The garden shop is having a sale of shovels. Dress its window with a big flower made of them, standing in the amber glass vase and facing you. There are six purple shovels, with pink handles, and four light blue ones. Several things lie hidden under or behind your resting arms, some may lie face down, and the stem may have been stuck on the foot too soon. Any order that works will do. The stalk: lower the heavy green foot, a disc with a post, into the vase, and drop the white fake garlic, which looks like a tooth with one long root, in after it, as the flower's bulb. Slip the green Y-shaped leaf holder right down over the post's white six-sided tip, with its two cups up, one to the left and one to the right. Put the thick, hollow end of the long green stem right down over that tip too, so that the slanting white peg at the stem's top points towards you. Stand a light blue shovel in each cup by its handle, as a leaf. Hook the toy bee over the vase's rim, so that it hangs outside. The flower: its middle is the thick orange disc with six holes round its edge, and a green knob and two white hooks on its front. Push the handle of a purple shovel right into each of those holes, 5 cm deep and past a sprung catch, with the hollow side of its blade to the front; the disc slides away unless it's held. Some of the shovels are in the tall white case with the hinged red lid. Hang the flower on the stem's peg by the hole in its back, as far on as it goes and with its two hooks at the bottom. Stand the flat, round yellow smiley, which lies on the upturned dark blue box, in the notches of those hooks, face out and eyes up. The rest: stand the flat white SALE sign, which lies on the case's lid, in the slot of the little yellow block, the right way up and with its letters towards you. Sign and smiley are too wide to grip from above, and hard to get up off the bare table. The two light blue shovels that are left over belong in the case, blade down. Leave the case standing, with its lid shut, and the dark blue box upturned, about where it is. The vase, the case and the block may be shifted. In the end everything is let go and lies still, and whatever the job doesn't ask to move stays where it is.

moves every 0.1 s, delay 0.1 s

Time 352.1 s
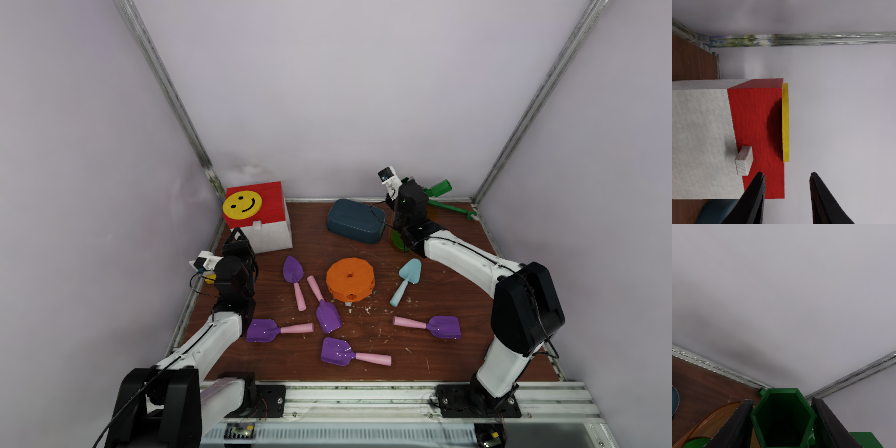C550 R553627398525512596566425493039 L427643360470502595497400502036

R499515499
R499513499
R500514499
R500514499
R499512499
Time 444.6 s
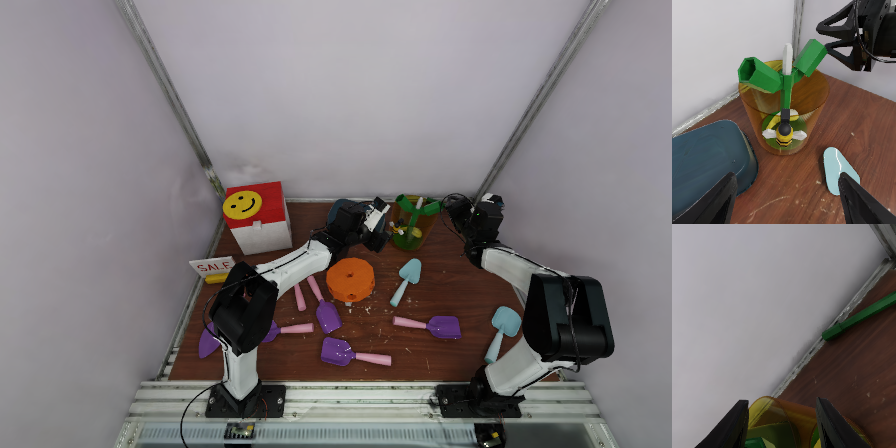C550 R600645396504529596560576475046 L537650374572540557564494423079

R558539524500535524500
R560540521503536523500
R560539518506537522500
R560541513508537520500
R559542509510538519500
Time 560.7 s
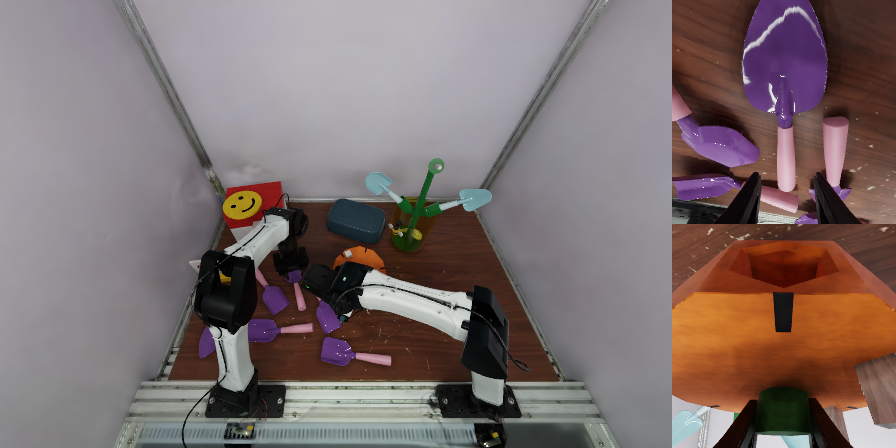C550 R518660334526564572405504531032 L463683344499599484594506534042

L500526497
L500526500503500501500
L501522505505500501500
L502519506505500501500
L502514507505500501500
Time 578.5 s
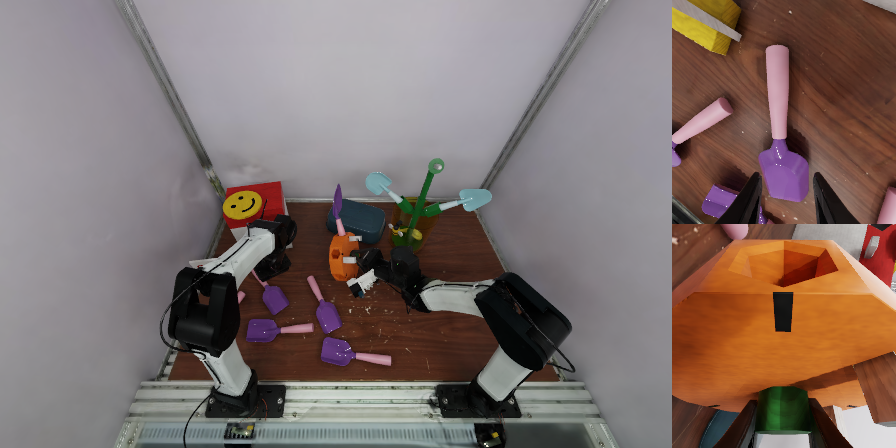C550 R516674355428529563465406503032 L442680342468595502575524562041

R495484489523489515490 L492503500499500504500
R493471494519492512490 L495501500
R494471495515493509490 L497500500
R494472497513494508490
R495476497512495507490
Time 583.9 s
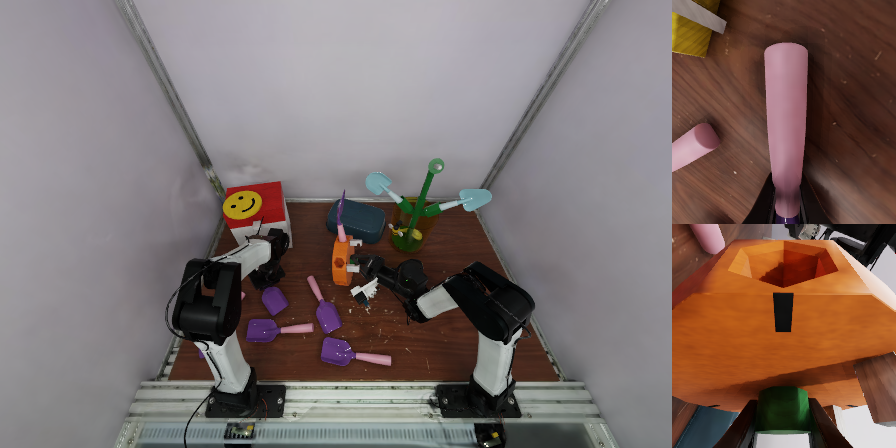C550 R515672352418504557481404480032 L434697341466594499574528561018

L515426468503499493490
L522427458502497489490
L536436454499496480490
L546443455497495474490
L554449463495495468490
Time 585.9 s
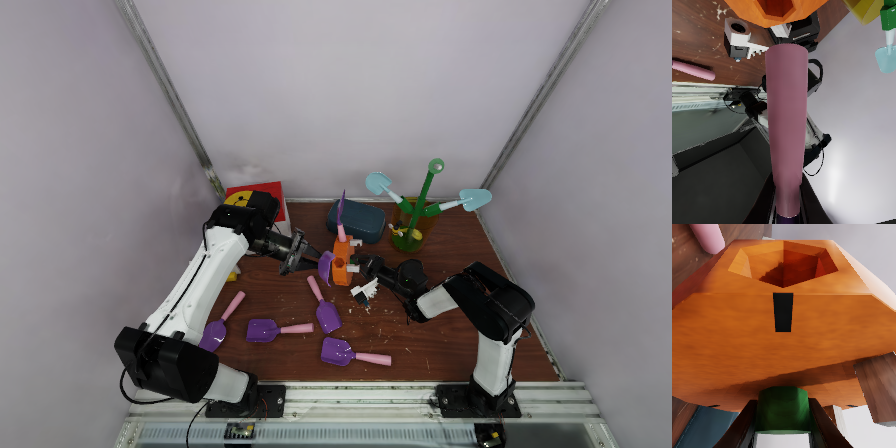C550 R515672352418504557481404480032 L495629322589545488538443573018

L514518500504504483490
L513515509506503487490
L511500511508502490490
L509496507505502492490
L507493502503502493490
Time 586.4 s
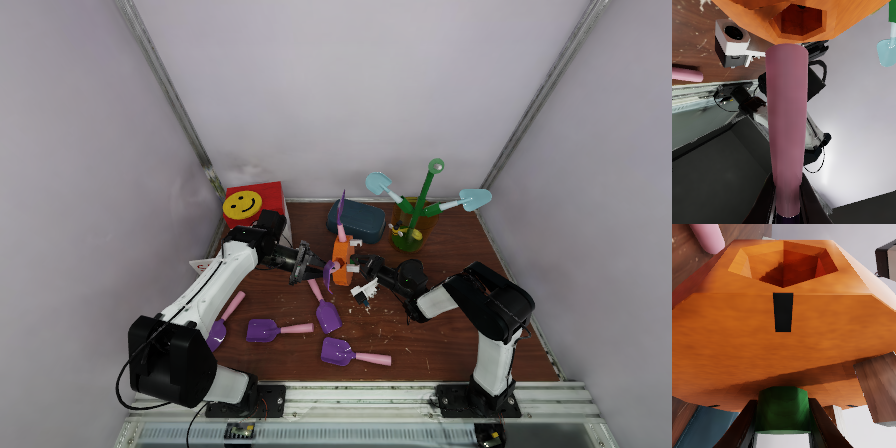C550 R515672352418504557481404480032 L498639323593533487532439573018

L506492499501502494490
L505493498500502495490
L505493497500502495490
L504494497500502496490
L502496498500501497490
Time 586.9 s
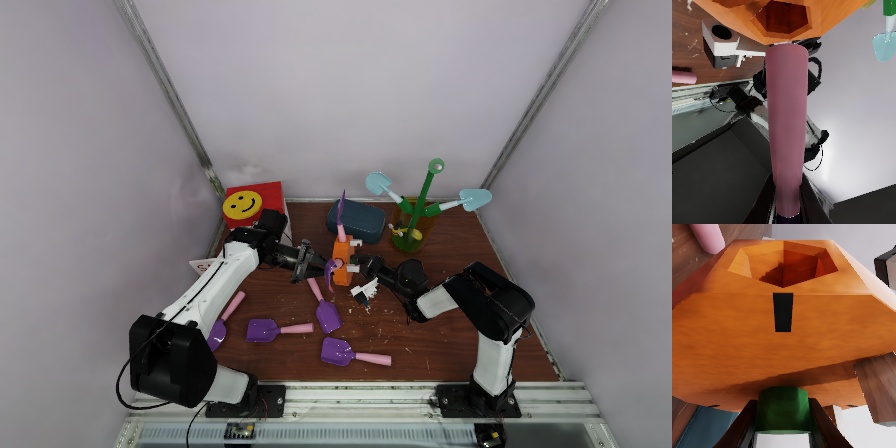C550 R515672352418504557481404480032 L499638324594531486531437571018

L501497498
hold
hold
L500498499
hold
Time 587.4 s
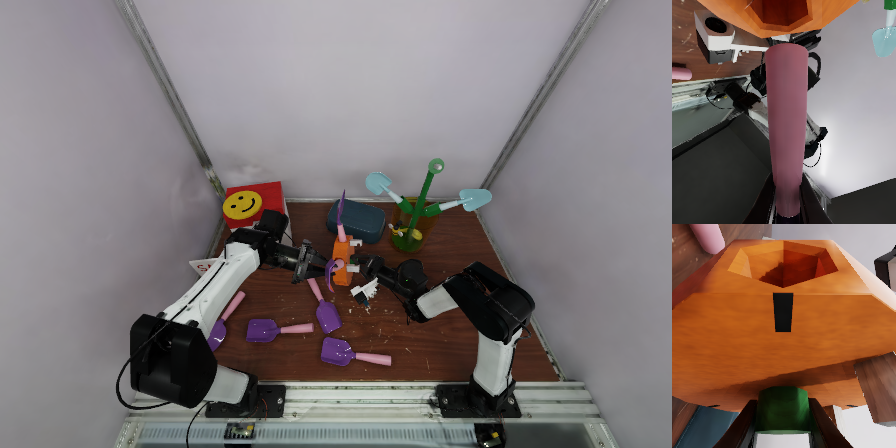C550 R515672352418504557481404480032 L500637323595528486530437571018

hold
hold
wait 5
L499505503498501500490
L498509506
L499509506497501500490
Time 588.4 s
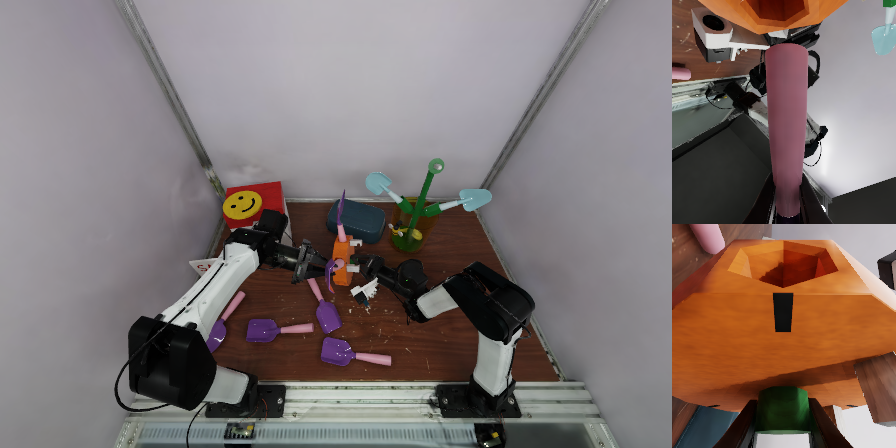C550 R515672352418504557481404480032 L500637323595528485530436571018

L500509509
L501507509
L501506509
L501506510
L501507511
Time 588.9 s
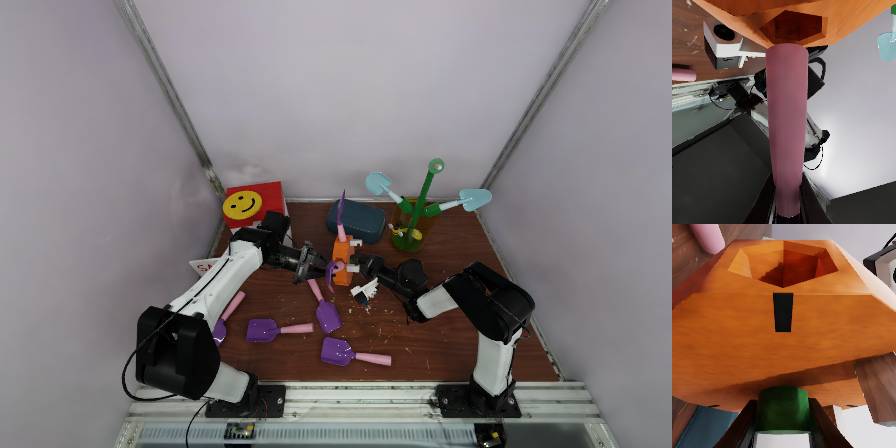C550 R515672352418504557481404480032 L500640324594529484531439573018

L501508512
L501506511
L501504509
L500503508
L500503508
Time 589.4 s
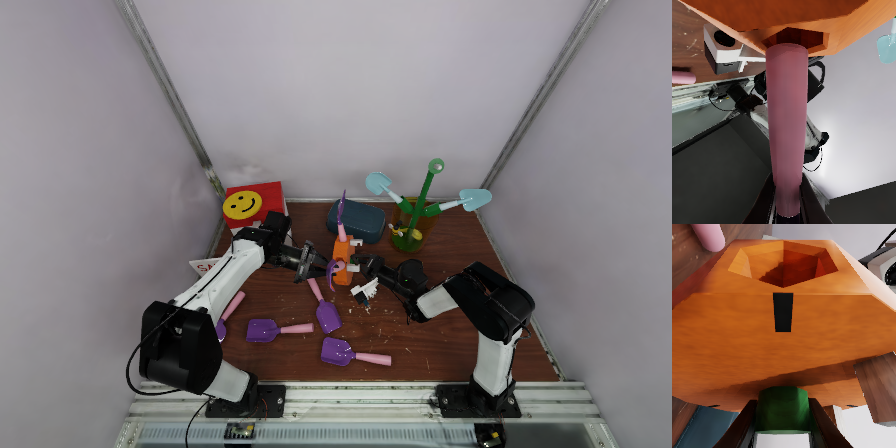C550 R515672353419504558481404480032 L500641325595528484531439573018

L500504507
L500504507
L500503507
L500502505
R499498499 L499502503
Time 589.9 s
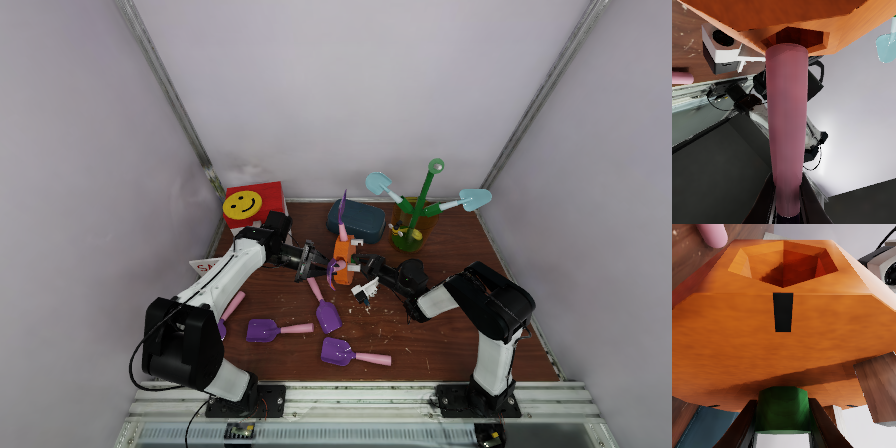C550 R516673353419505559480404481032 L501642326595527483530439573018

R498498498 L499502502
R498498498 L499502502
R498498498 L499502502
R498498498 L499501501
R498498498 L499501501
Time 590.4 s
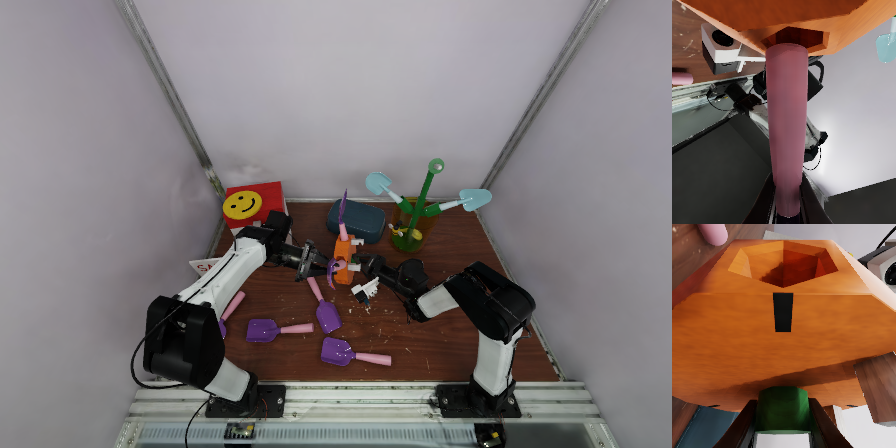C550 R516673353419505559480404481032 L501642326595527483530438573018

R498498498 L499502501
R498498498 L499501501
R498498498 L499501501
R498498498 L499501501
R498498498 L499501501
R499498498 L499502501
R499498498
R499498498
R499498498 L498496498
R499498498 L496491496
R499498499 L496493498
L498496499
R502500502 L500500500
R502501502 L500503502
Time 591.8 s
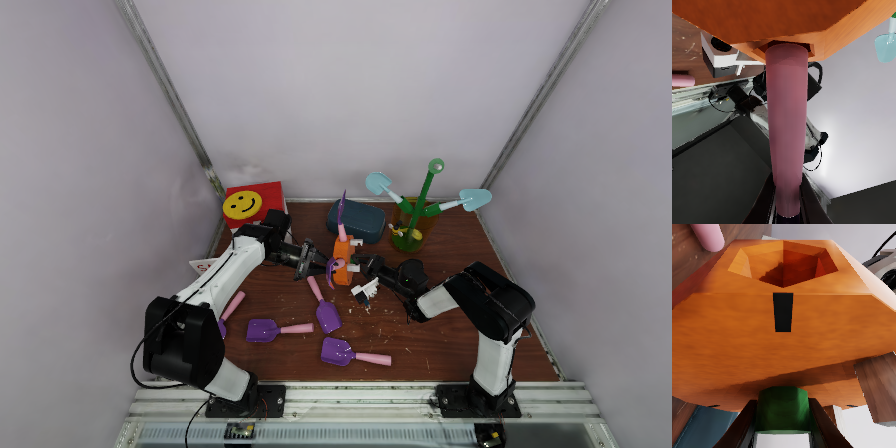C550 R515672353418504557481404480032 L500641327595528483531438572018

R502501502 L501504502
R502501502 L501504502
R502501502 L501504502
R502501502 L501504502
R501501502 L501504502
R501501501 L501504502
R501501501 L500504501
L500503501
L500503500
L500503500
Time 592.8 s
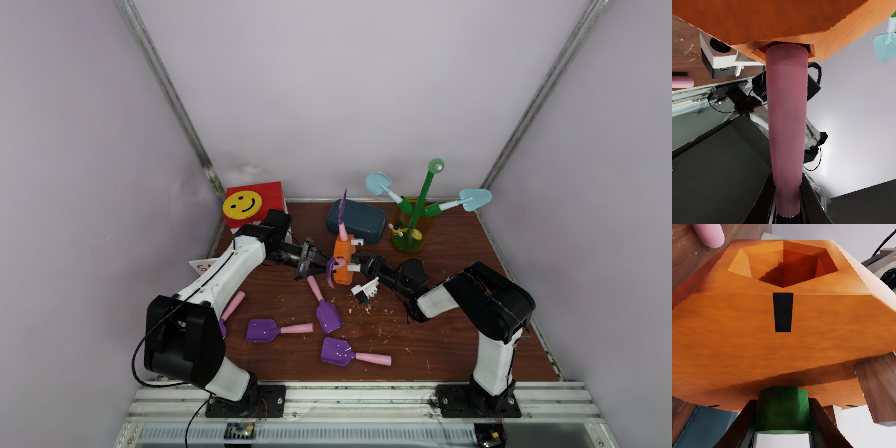C550 R516672353419504558481404480032 L500641327595528484531437571018

L500502499
L500502499
L500502499
L500502499
hold
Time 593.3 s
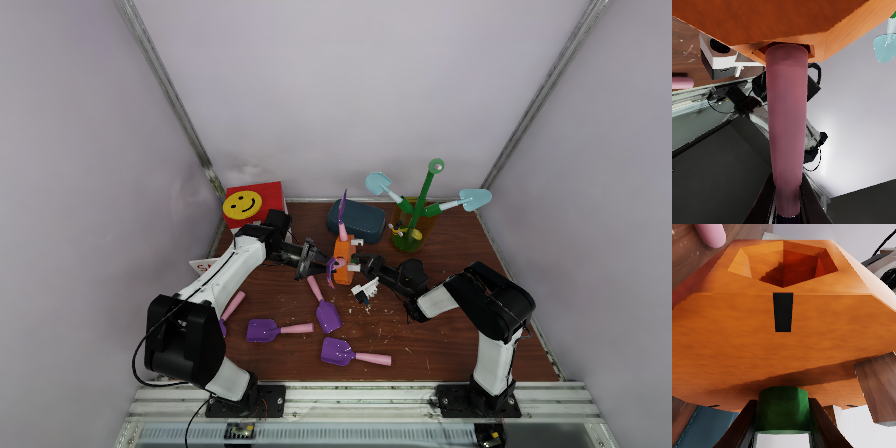C550 R516672353419505558480404480032 L500642328595527484531437571018

hold
hold
L502500498
L504500497
L506499497
R502501503 L508495496
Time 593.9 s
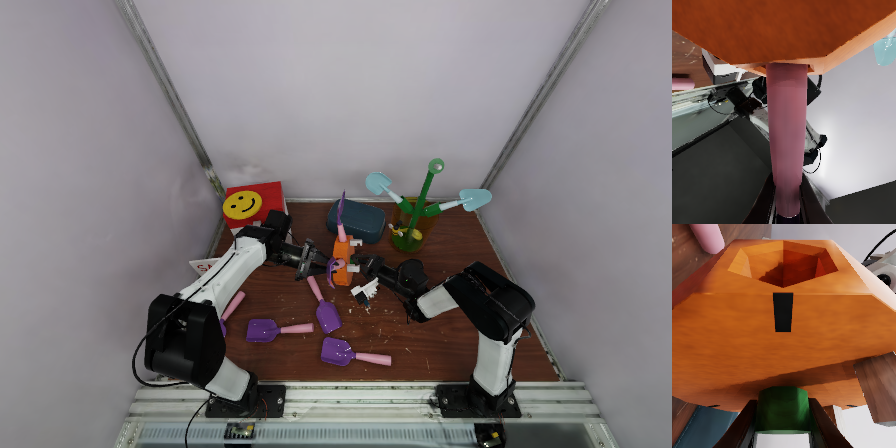C550 R515672352417504556482404479032 L500643328595528484530438572018

R505503506499504499490 L507491495
R505504506498504499490 L505490494
R504503504499503499490 L502491494
R503503503 L500492494
R502503502 L500492493
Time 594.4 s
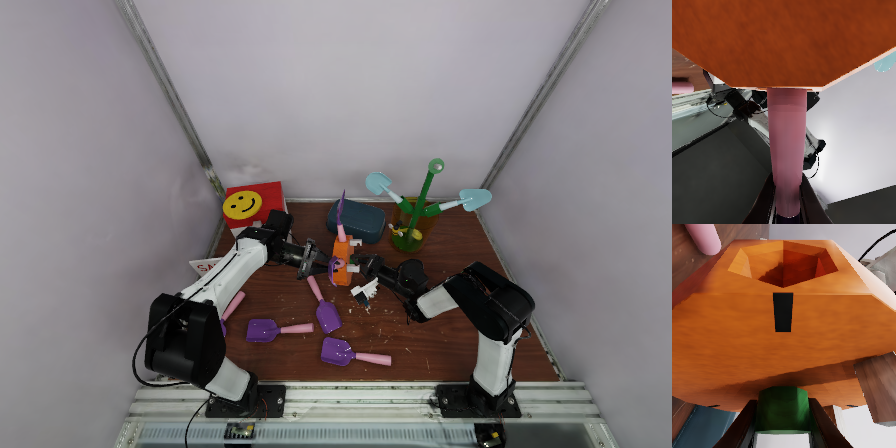C550 R515671352417503556482404478032 L501644329595529485530439573018

R501503502 L501492493
R501503502 L501492493
R501503501 L501491493
R501503501 L501491493
R501503501 L501491493
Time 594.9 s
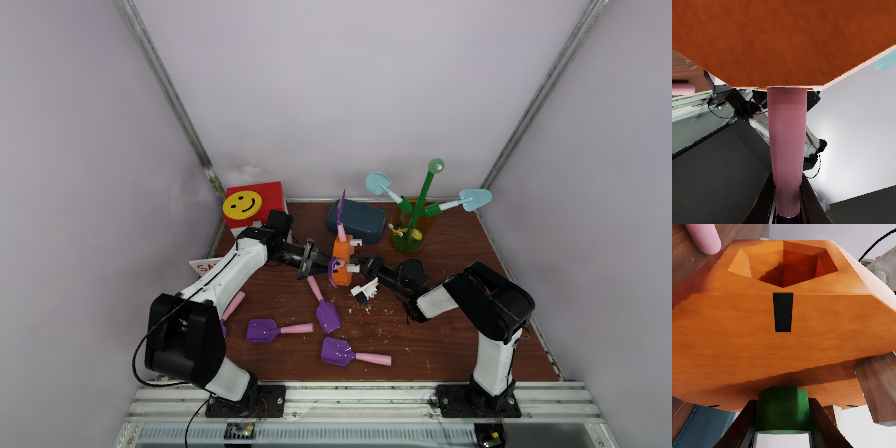C550 R515672352418503557482404479032 L501644329595529485530438572018

R501502501 L501491494
R501502501 L502491495
R501501501 L502491496
L501492497
L501493498
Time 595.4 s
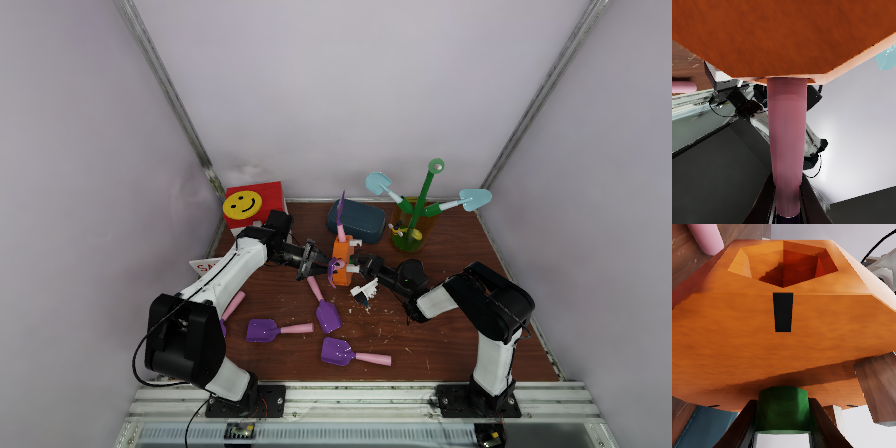C550 R515672352418504557481404479032 L501644328594529485531438572018

L501493498
L501494498
L501494498
L501495498
L501497499
